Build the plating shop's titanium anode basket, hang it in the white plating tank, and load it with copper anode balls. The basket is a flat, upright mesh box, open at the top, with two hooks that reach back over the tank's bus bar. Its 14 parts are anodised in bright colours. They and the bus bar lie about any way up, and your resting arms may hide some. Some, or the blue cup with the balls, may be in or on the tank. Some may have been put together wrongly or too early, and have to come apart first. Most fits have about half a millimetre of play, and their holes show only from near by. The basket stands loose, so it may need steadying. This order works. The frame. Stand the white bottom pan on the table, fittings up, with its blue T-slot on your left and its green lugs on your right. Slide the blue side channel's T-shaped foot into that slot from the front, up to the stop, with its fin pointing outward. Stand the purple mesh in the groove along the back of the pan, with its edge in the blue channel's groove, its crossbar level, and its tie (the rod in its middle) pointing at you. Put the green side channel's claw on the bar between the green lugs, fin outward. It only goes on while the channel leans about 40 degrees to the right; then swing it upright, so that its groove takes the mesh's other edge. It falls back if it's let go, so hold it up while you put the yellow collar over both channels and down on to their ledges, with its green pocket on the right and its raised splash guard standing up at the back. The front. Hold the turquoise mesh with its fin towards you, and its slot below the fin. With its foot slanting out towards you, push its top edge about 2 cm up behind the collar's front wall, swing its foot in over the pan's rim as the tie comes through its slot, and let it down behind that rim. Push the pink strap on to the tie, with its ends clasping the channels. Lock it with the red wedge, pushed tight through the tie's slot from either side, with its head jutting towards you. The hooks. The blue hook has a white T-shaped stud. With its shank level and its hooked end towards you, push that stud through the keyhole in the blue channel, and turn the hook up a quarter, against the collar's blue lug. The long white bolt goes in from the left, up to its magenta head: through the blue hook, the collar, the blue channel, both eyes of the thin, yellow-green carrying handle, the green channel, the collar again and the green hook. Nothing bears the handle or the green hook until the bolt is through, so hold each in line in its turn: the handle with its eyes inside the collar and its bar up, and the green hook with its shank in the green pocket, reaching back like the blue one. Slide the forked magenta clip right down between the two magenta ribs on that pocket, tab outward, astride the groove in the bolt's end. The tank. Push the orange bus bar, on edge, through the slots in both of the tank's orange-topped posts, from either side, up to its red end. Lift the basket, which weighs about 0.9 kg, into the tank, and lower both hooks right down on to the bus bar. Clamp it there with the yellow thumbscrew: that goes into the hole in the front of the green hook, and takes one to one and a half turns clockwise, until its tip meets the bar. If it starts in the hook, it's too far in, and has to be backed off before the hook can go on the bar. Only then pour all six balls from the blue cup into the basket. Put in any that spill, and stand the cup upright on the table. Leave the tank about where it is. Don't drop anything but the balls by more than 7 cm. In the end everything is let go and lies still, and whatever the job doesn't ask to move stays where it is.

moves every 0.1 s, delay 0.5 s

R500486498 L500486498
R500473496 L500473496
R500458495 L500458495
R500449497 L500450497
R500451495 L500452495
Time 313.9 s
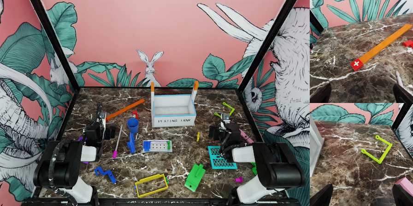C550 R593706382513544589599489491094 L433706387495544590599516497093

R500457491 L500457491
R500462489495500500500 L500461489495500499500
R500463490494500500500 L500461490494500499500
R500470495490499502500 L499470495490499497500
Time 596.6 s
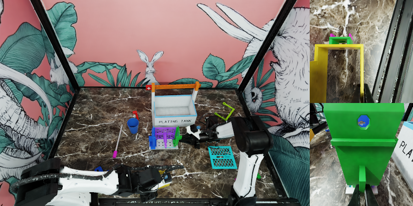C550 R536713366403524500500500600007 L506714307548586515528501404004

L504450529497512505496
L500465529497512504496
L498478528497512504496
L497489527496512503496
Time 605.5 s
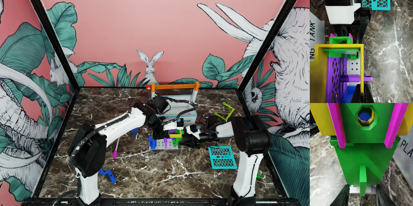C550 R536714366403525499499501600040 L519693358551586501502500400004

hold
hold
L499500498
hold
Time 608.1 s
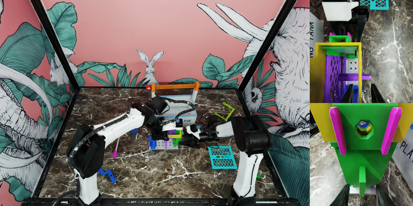C550 R536713366403525499499500600040 L518692357552586500502499400025

R504500499 L458496507496480505500
R505500498 L454503507494476507500
R505501498 L452504508494475507500
R506501498 L451504508494474507500
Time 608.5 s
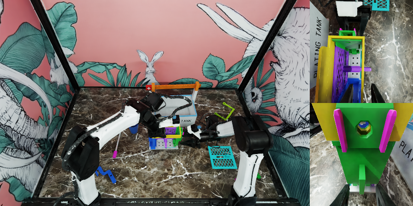C550 R537713366403525499499500600040 L513686358552585503506500400025

R506501498 L450503509494473507500
R506501497 L451503508494473507500
R506502496497501500500 L451503508494473508500
R507502496497501500500 L450504507494473508500
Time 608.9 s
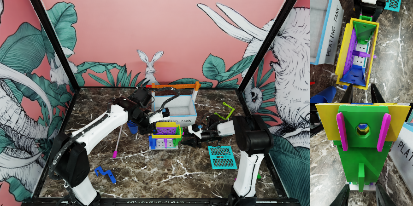C550 R538713367403525499499499600040 L502681361550586512525499403025

R507502497496501500500 L450504507494473508500
R508501497496500499500 L464506504495481506500
R508500497496500499500 L478508500495488505500
R509501496495501499500 L490509498496494504500
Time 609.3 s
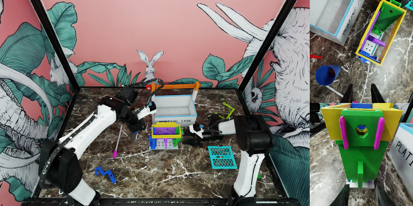C550 R540712367403525499499499600040 L487679364544588521549496413025

R509504494493501499500 L494509498497497504500
R510504494489503497500 L494509499498498504500
R511503496487504496500 L494508499498498504500
R513504497481506493500 L496507499498498503500
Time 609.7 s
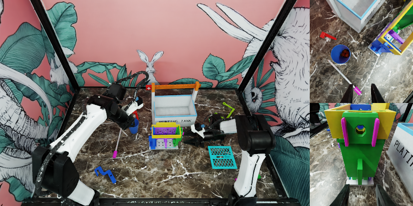C550 R542711367403525500500499600040 L475677367535590527568496426025

R515504498477508491500 L497505500498499502500
R516504498474510489500 L499504500
R516504497472511488500 L500504500
R516502497472512487500 L500503501
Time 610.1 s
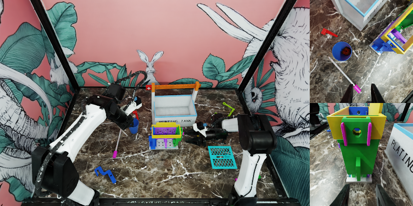C550 R544710368403525501501502600040 L473678367533590527570496428025

R517503497471513487500 L501503501
R518503497471514487500 L501502501
R519503497472514488500
R519503496472515488500
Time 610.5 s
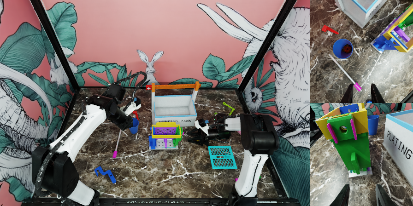C550 R548710368405530503509519598040 L472679367531591527571497429025

R519503495472515488500
R519502495473516488500
R519502495473516488500
R520502494474517488500
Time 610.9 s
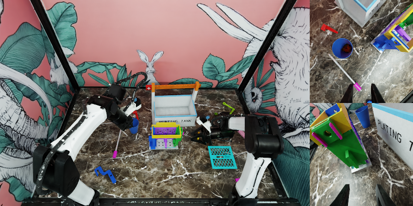C550 R552709368408539506523541588040 L472680367530592525571496429025

R520502494474517489500
R521502493474518489500
R521502493474518489500
R521501492475518489500
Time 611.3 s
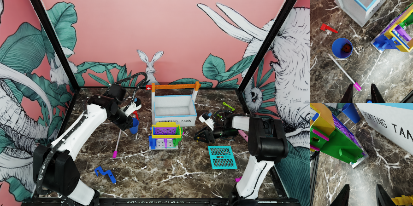C550 R557708368412547509538558572040 L472680367530592525571496429025

R521500492476519489500
R521500491476519489500
R522500491476520489500
R522502490476520489500
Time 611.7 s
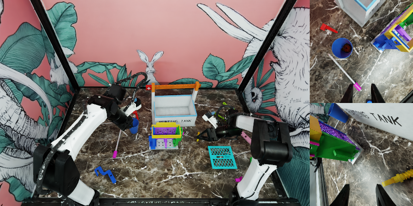C550 R562708367418556511553569550040 L472680367530592525571496429025

R523503490477520489500
R523505489478521489500
R523506489478521489500
R523506489479521489500
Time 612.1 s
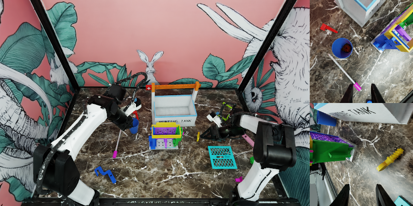C550 R567706366424563512564573524040 L472680367530592525571496429025

R523508488478522490500
R523508487479522490500
R523508486479523490500
R523507485480523489500
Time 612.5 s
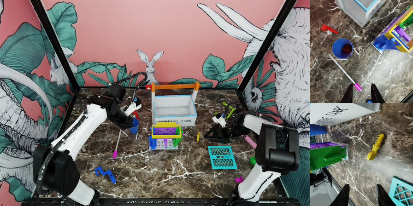C550 R572706364430571512571570497040 L472679367531592526571496429025

R522508484479523489500
R522509482479523490500
R523510481479524490500
R523509480480524490500
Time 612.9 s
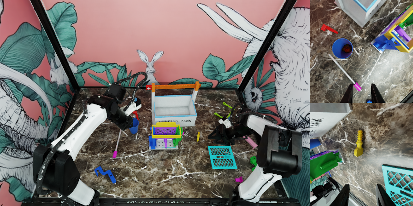C550 R578707362437577513571563470040 L472679367531592526571496429025

R523508480480524489500
R522508479480524490500
R523508479481525490500
R523508478481525489500
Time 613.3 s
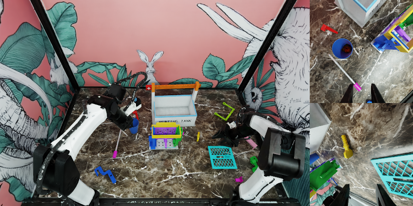C550 R583707360445583512566552445040 L472679367531592525571496429025

R523507478481525489500
R523507478482525489500
R523507477482526489500
R522507477483525489500
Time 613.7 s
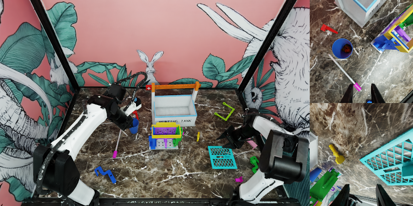C550 R588707357453588511553538424040 L472679367531592525571496429025

R520506478485522490500
R517506479486519491500
R513506482489514493500
R512506483490512493500
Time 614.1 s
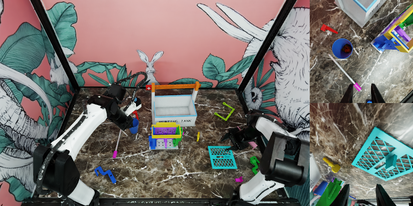C550 R593707354461592509535524410040 L472679367531592525571496429025

R512506482490512493500
R514505482490513492500
R514505481489513492500
R512505483490510493500
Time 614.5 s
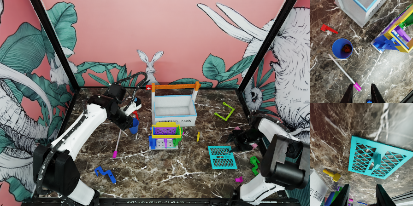C550 R596707351468594507517513402040 L472679367531592525571496429025

R509505485492506494500
R508505486493504495500
R507505487494502495500
R507505488495502495500
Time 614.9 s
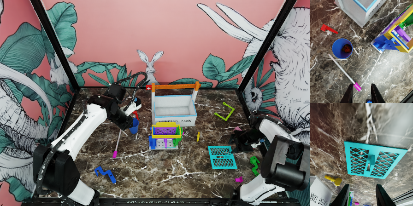C550 R598707350471596506506508401040 L472679367531592525571496429025

R506505488495501496500
R505504490496501496500
R504502493497501497500
R502501496
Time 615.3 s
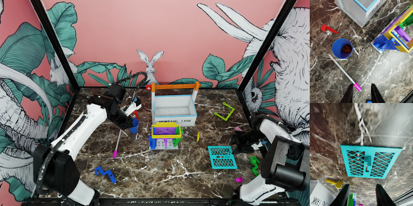C550 R599707349473596505501505400040 L472679367531592525571496429025

hold
hold
hold
hold
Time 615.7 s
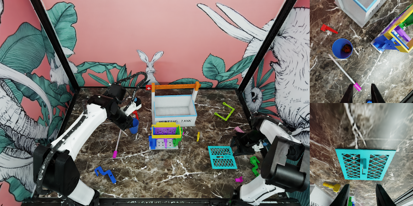C550 R600708346476597502500502400040 L472679367531592525571496429025

hold
R495511500500499501500
R492520499499499501500
R490525500
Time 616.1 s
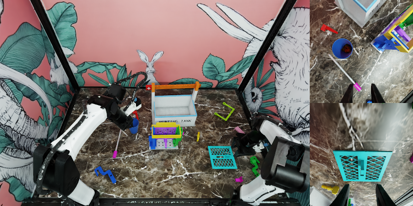C550 R601708346477597501499501400040 L472679367531592525571496429025

R492522505501500501500
R494520508
R496518508
R496516507
R496512507
R496511507
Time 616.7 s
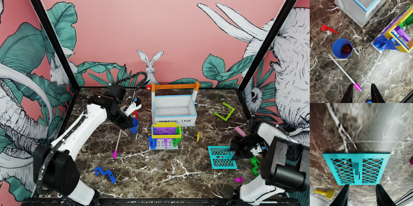C550 R599712343476597498499498400040 L472679367531592525571496429025

R496512506
R495514504
R495514504
R495511505
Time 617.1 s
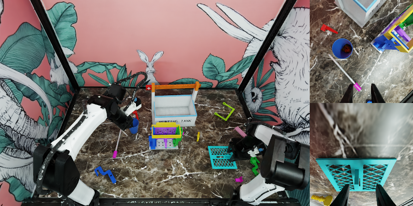C550 R598717343477597499498499400040 L472679367531592525571496429025

R496508505
R497506505
R497506504
R497505503
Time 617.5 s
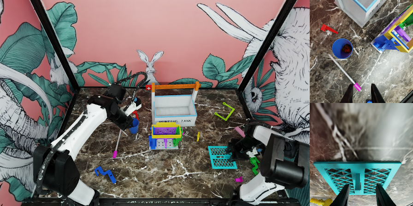C550 R598719344477597500498499400040 L472679367531592525571496429025

R496505503
R497504502
R498502502
hold
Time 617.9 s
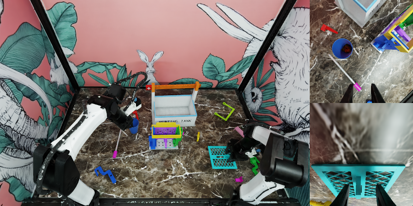C550 R597720344478597500498500400040 L472679367531592525571496429025

hold
hold
hold
R500500500
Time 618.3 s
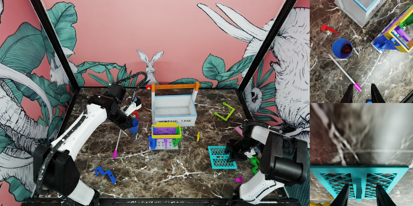C550 R597721345477597499499499400040 L472679367531592525571496429025

hold
R500500500499500500460
R500500500499500500460
R500500500500500500482
R500500500500499500495
R500500500500500500494
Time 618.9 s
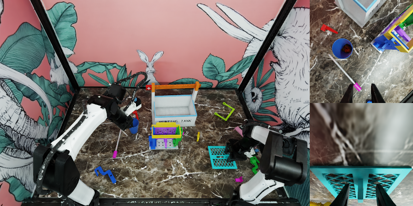C550 R597722345476597500499500400040 L472679367531592525571496429025

R500500500500500500494
hold
hold
hold
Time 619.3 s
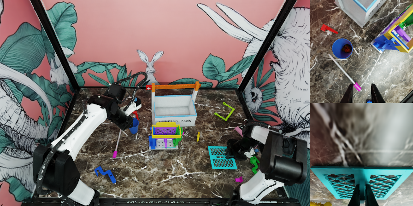C550 R596722345476597500499499400007 L472679367531592525571496429025

hold
R500496500
R500493500
R500490500
R500487500
R501485502
R501483503
R499477503502497498494
R497471504503496497494
R491469506505489494494
R486469506506484491494
R482473506507480489494
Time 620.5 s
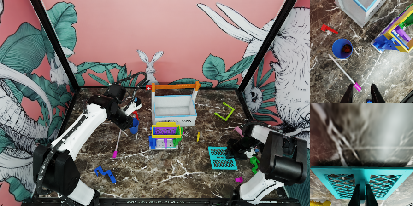C550 R596720344475597498499497400007 L472679367531592525571496429025

R481477506507479488494
R483478507508479488494
R483478508510479487494
R483477509511479488494
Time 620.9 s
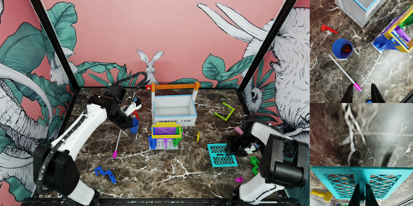C550 R594714346478597499505500400007 L472679367531592525571496429025

R482476509513479488494
R482474509513479488494
R481473509514479488494
R480472509515479489494
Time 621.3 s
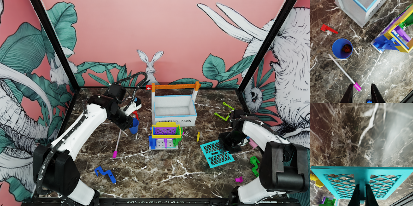C550 R585709347487599500529503404007 L472679367531592525571496429025

R480471509516480489494
R479470507516480490494
R478469507517480491494
R477467505518480492494
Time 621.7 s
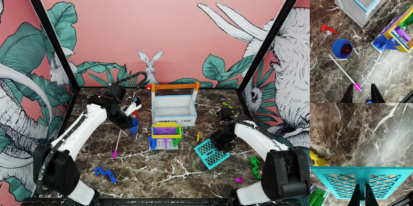C550 R576704348496600505552506415007 L472679367531592525571496429025

R476466504519480492494
R476464502519480493494
R475463502520481494494
R476462500520481495494
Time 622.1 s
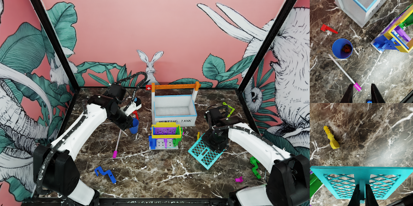C550 R567698347502599516572510431007 L472679367531592525571496429025

R475461498521481496494
R474461497521481497494
R472461497522482498494
R469476504519487498494
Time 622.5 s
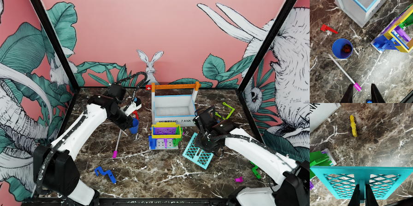C550 R557692345503596529587512452007 L472679367531592525571496429025

R467491511516492499494
R467500518514496500494
R466509521513499501494
R466513520512500503494
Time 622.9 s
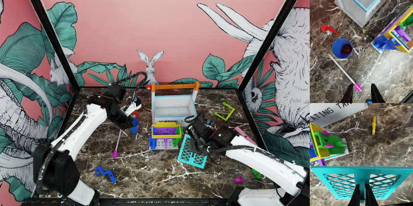C550 R548684340498591542596513476007 L472679367531592525571496429025

R471513518511502503494
R476512516510503504494
R480506515510503505494
R484504514509503505494
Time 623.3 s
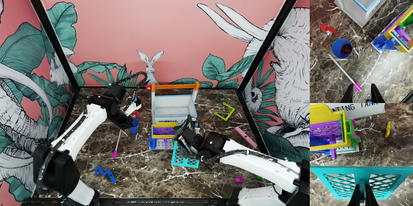C550 R538685339496587549599509491007 L472679367531592525571496429025

R485502513509503504494
R486503512508503504494
R487504510508502503494
R488504510508502504494
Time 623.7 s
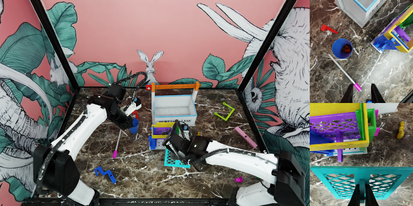C550 R530693341497586551600507494007 L472679367531592525571496429025

R489504509508502503494
R489504509508503503494
R489504509508503503494
R489504509507503504494
